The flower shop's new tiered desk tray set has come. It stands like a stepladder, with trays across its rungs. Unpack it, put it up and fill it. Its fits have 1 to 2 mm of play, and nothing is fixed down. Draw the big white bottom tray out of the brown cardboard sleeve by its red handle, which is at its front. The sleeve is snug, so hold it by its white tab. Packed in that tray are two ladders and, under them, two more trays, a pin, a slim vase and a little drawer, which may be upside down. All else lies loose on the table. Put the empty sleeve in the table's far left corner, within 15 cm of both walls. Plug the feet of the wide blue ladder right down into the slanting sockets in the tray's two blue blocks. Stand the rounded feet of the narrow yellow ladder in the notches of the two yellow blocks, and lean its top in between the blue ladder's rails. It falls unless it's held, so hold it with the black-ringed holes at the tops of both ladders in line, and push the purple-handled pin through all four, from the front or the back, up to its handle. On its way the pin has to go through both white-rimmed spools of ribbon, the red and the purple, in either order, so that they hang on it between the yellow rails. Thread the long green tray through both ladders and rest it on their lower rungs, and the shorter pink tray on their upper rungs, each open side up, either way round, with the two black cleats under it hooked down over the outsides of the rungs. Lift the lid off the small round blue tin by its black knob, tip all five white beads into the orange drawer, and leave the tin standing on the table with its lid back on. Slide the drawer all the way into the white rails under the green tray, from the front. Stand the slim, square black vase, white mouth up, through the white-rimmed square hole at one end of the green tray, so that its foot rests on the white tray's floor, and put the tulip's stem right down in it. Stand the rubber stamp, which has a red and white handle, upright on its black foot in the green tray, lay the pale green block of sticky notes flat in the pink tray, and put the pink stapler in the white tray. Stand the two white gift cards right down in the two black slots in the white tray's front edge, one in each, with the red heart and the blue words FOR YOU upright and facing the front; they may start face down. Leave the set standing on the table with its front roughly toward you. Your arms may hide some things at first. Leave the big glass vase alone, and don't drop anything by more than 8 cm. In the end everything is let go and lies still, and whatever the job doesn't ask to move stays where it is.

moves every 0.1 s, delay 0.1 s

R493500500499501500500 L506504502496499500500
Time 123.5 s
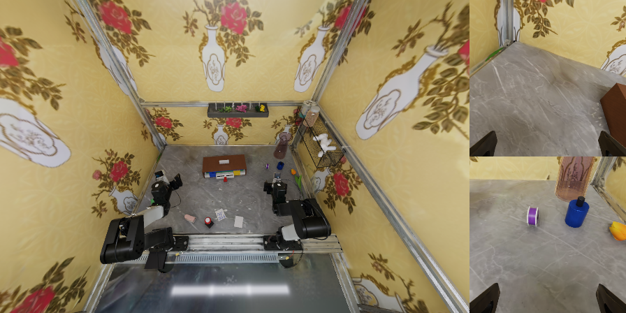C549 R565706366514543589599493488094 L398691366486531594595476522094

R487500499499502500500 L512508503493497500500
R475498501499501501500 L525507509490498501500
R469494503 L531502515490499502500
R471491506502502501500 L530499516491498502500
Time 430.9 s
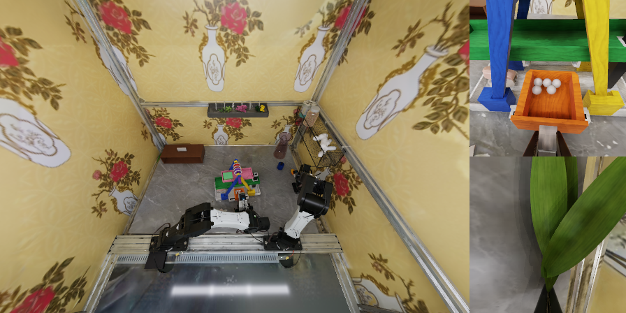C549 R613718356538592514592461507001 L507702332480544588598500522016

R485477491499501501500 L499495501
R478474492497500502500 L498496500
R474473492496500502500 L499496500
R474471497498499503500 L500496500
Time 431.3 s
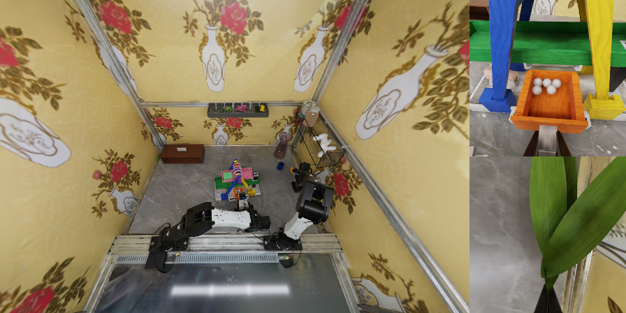C549 R607711354536592514592463509001 L506701332479544587597500523016

R476470500500498504500 L501496500
R477472501504495507500 L500498500
R475474502506492511500
R471472504509489513500
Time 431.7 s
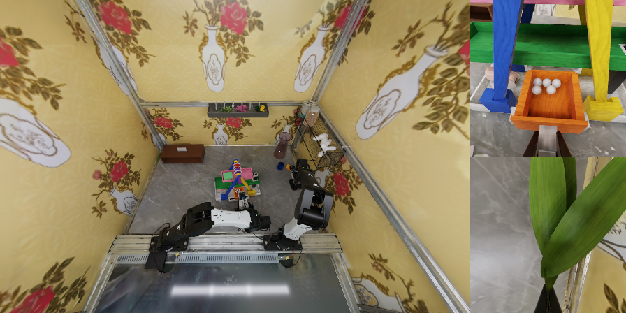C549 R600702354531593519593466511001 L506701332479544587597499524016

R468470506511486515500
R466467508513484516500
R465466510514483517500
R464465511514482517500
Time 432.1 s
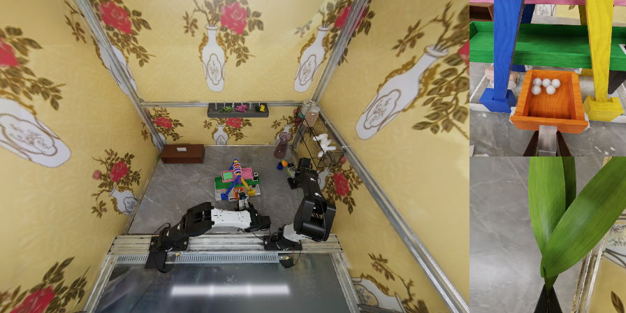C549 R591694355515593533595477521001 L506701332479544587597499524016

R463464511514481517500
R464464510515482517500
R464462509515482518500
R464462509515482518500
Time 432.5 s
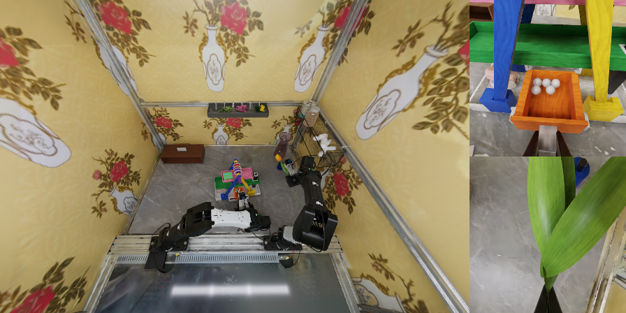C549 R581684358494588547593488534001 L506701332479544587597499524016

R463460510516481518500
R462460509516481518500
R463459508516481518500
R462458508517481518500
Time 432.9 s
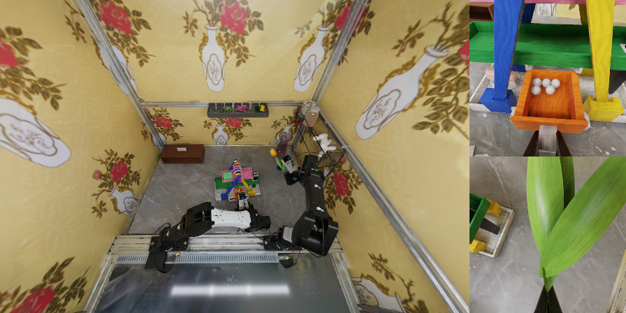C549 R571674360472578556588497548001 L506701332479544587597499524016

R462457508517481518500
R462456508517481518500
R462454508518481518500
R463453508519481518500
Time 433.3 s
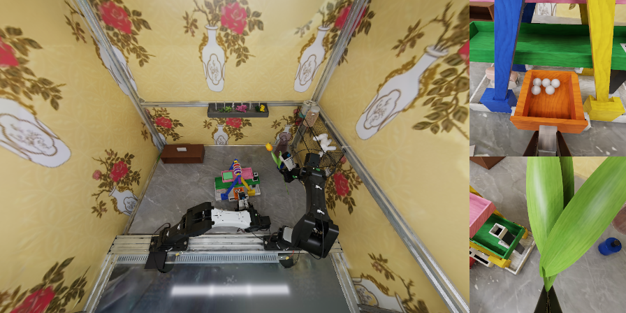C549 R561664362449562560578504562001 L506701332479544587597499524016

R462452508519480518500
R462450509520480518500
R463448510521481518500
R464449510520481518500
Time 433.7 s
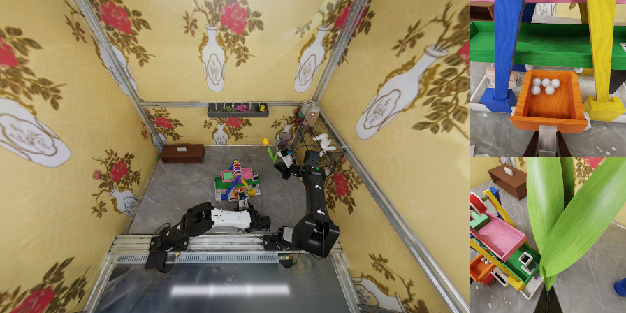C549 R551652364431543559566504575001 L506701332479544587597499524016

R466450510520481518500
R466449509520481518500
R467449509519481518500
R477463507513486514500
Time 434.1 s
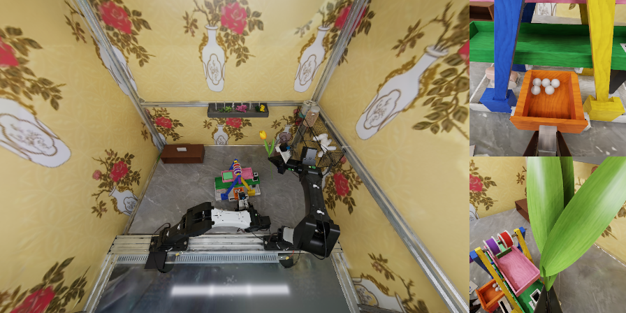C549 R542640366419523553555499584001 L506701332479544587597499524016

R478470506511486513500
R477473506510485513500
R474477503510484512500
R476479500509485511500
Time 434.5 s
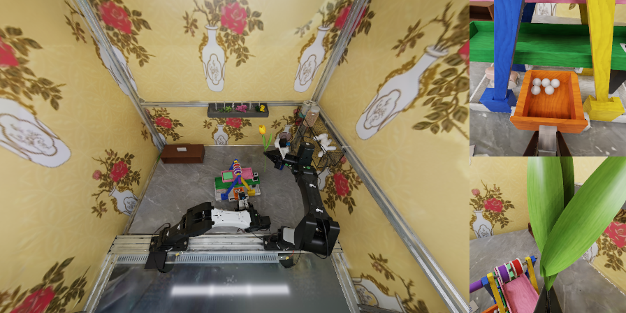C549 R534633367410507544544496590001 L506701332479544587597499524016

R483487498508488508500
R487494498507491505500
R493505500505494503500
R496512502503497502500
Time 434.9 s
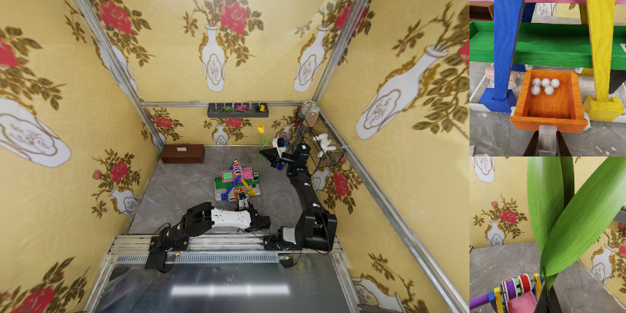C549 R530631366406499535535493593001 L506701332479544587597499524016

R498515503
R498512504
R498509504
R498509504
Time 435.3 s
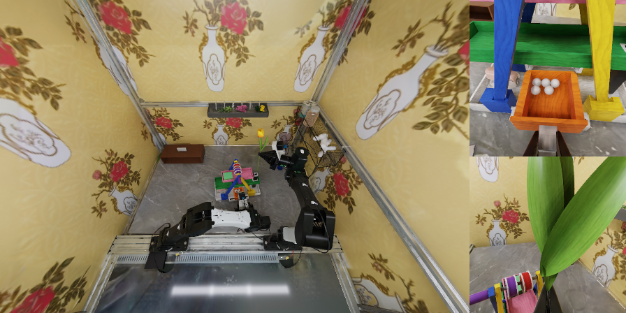C549 R530634365406497535535491593001 L506701332479544587597499524016

R499512505499499500500
R499514505
R499514505498499501500
R499514505
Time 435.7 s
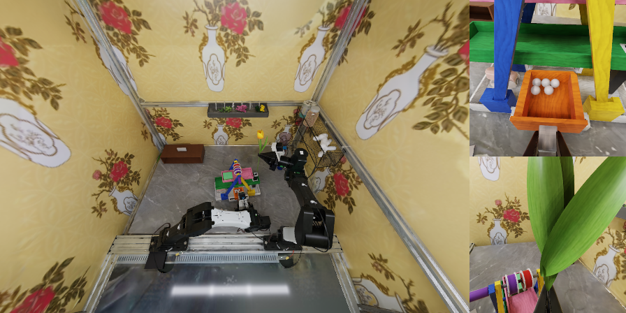C549 R530637365406498534534492594001 L506701332479544587597499524016

R499510505
R499505504
R499503504
R499504504
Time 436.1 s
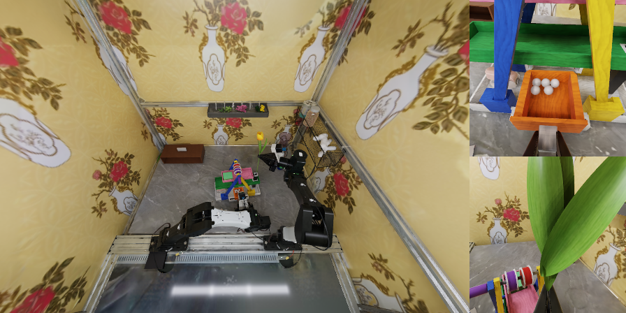C549 R530638365406497533534492594001 L506701332479544587597499524016

R499504504
R499504504
R499504503
R499503502
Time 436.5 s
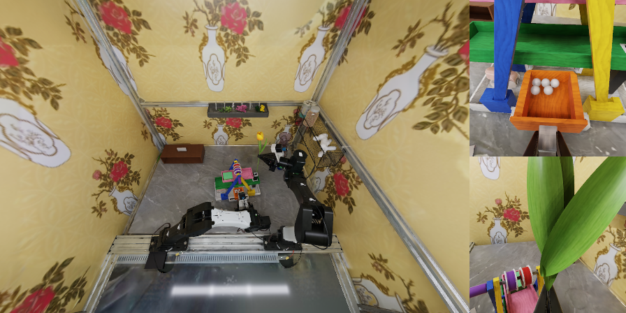C549 R529639366406497533533493594001 L506701332479544587597499524016

hold
hold
hold
hold
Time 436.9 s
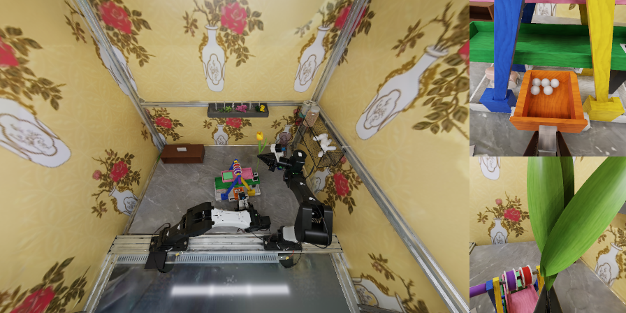C549 R529639366406497533533493594001 L506701332479544587597499524015

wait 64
R500501500
R500502499
R500505499500500501500
R500506499
R500503500
hold
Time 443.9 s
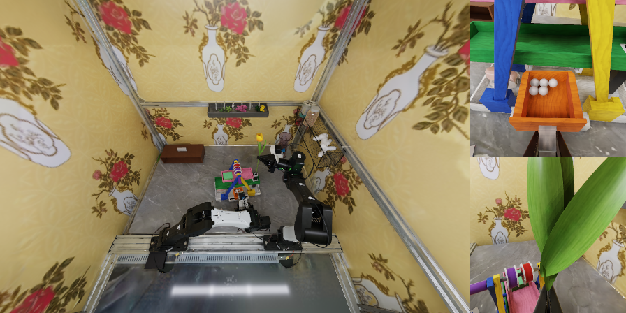C549 R529642366406497533533496594001 L506701332479544587597499524015

R500499500503500500500
R500502499503500500500
R500506500
R500508500
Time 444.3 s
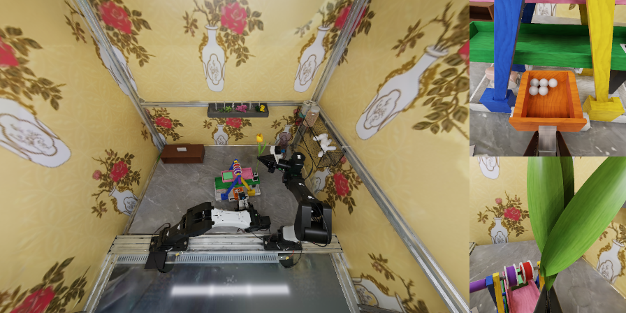C549 R529644366406497533533495594001 L506701332479544587597499524015

R500507500503500500500
R500506499504500500500
R500509499505500500500
R500513499505500500500
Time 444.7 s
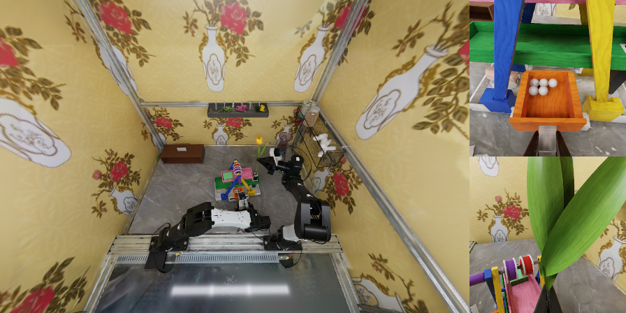C549 R529648366406497533533495594001 L506701332479544587597499524015

R500520500505500500500
R500525500505500500500
R500528500505500500500
R500528500506500499500
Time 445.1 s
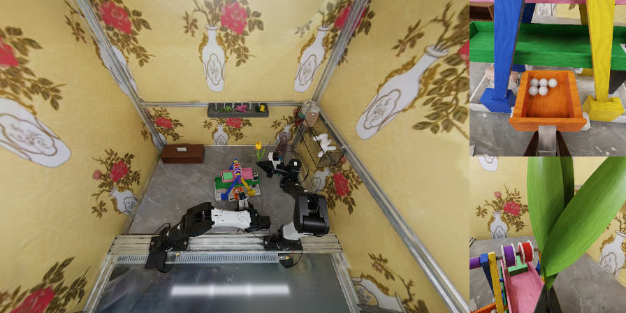C549 R529660366406497533533497594001 L506701332479544587597499524015

R500526500506500499500
R500525500506500499500
R500516499507500499500
R500513499507500499500
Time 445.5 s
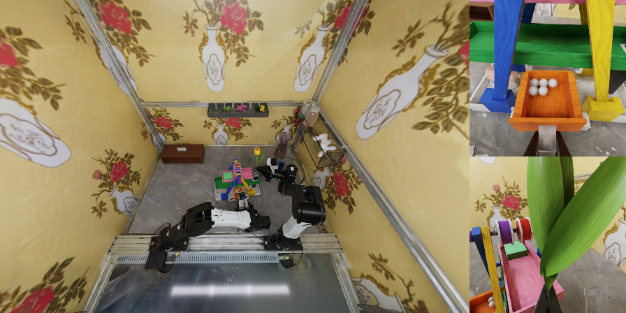C549 R529670366406497533533498594001 L506701332479544587597499524015

R500510499507500499500
R501508500506500499500
R501509500505500500500
R501506500505500500500
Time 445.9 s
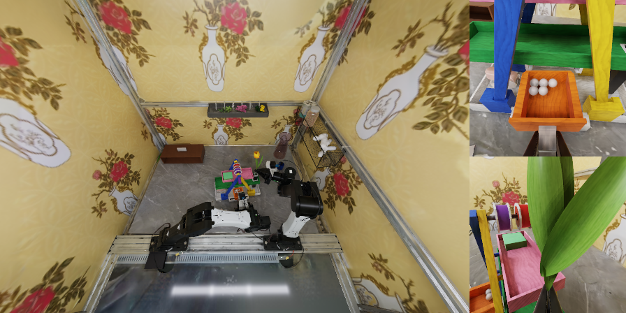C549 R529673367406497533533496594001 L506701332479544587597499524016

R500507499505500500500
R500503499504500499500
R500502499503500499500
R501503500
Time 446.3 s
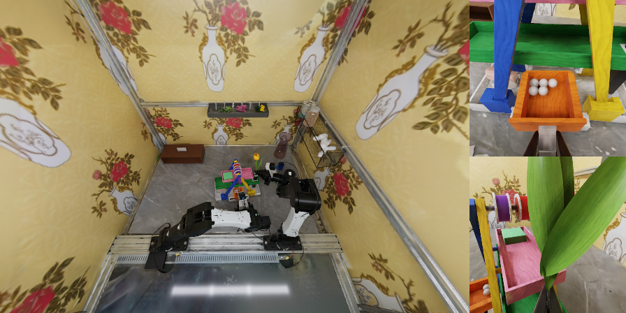C549 R529676366406496533533495594001 L506701332479544587597499524015

R501506500
R501509500501500500500
R501506500
R500502499
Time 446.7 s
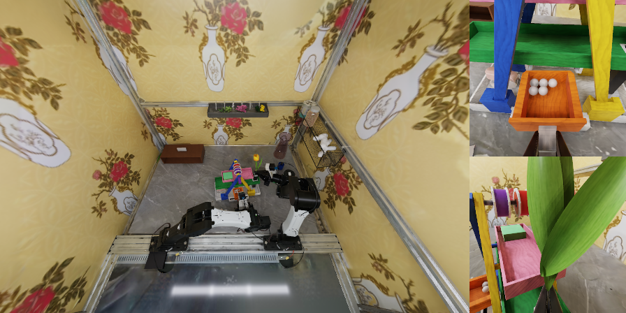C549 R529678367406497533533495594001 L506701332479544587597499524015

hold
hold
hold
hold
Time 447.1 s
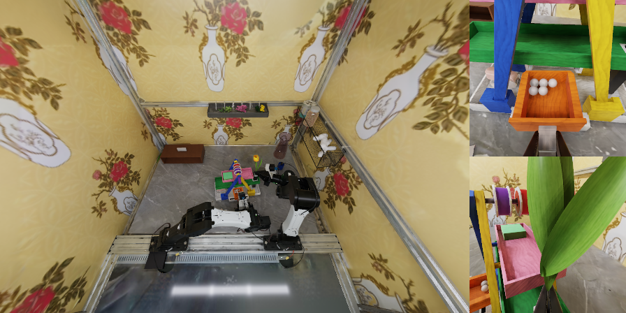C549 R529678366406496533533494594001 L506701332479544587597499524015

R501501500500500500530 L502500501500502500490
R501501500500500500530 L504500501501504500490
R501501500499500500519 L504499502501505500490
L504494502501505498490
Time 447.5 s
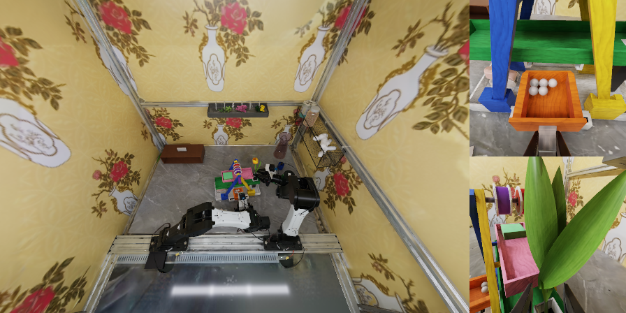C549 R529678366406496533533493594030 L506703332480544588598502522015

R506504500497504498500 L504489502501505497490
R511509500494507497500 L503487502501505497490
R518508495492512494500 L504489502501504497490
R524508492491515491500 L504491502501502497490
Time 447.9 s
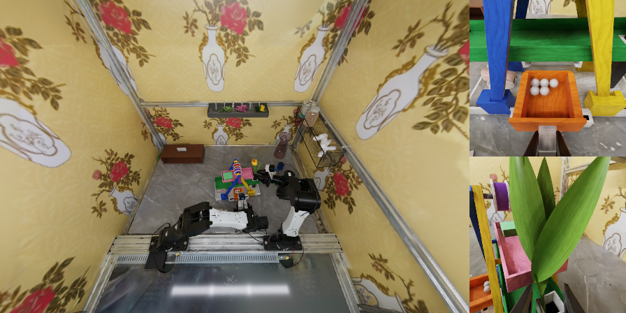C549 R531680365407500537537497593030 L506702332484544588598501517015

R527502489492517489500 L504492502501501497490
R524501488492515488500 L503493502
R519505488491512490500 L502493502
R515507489491510491500 L502493502
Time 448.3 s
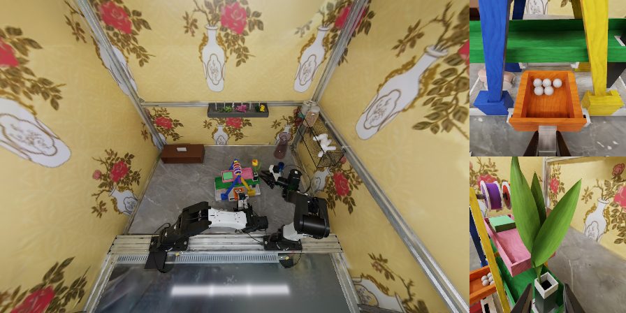C549 R539677362415510552552495585030 L506702332485544589599500516015

R513504492492508492500 L501494501
R512498494496507493500 L500497501
R510492496498505494500
R509491497500504495500
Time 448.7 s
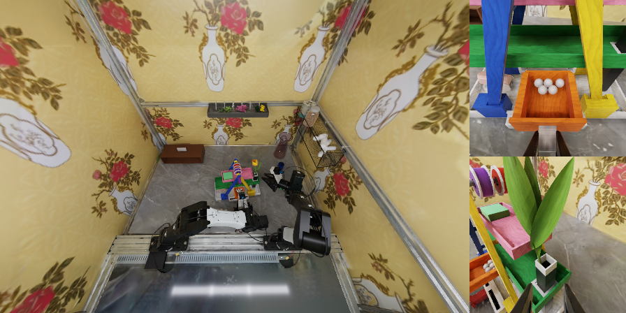C549 R542679360421520558559498581030 L507701333486544589599499516015

R508489497501504495500
R508487498502504495500
R508485498503503495500
R507485500504502496500
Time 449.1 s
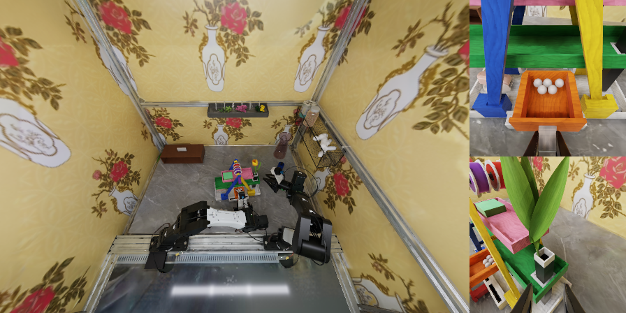C549 R544678358424524560562498579030 L507701333486544589599499516015

R505487500504501497500
R502489500503500498500
R502488500504500498500
R502487501504500498500
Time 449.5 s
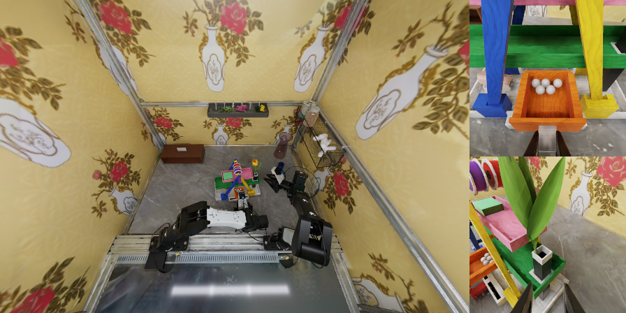C549 R545678358425526561563498578030 L507701333486544589599499516015

R502486501505500498500
R501488501504500499500
R501494501
hold
